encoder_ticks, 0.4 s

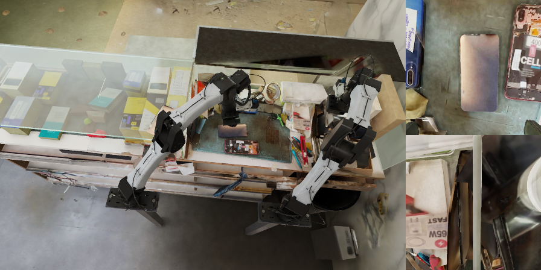R joints -25 123 118 -73 -4 -19, 425 -495 143, 22 -2 -97, -10 -100 0, 3. L joints -44 141 147 -81 7 38, 363 -70 136, 10 -26 -96, -99 -14 -7, 89. Camera -182 26 982, 46 2 -89, 9 -100 2
1765,3446,3390,1219,1998,1833,3,1545,3653,3717,1130,2125,2477,89

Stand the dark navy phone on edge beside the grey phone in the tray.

1764,3438,3383,1230,2000,1839,0,1550,3701,3722,1105,2117,2495,90
